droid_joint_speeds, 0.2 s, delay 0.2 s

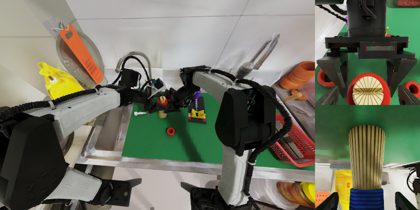R joints 14 128 106 -70 -49 87, 382 -4 97, -21 72 -66, -96 -27 0, 73. L joints -13 100 67 -19 50 43, 377 10 144, 22 -83 -51, -96 -26 2, 76. Camera 78 -2 556, 55 7 -83, 7 -100 -3

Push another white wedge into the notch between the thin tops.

[-0.14, 0.06, 0.31, -0.64, 0.00, -0.26, 0.22, 0.25, -0.19, 0.22, -0.70, 0.14, 0.32, 0.19]
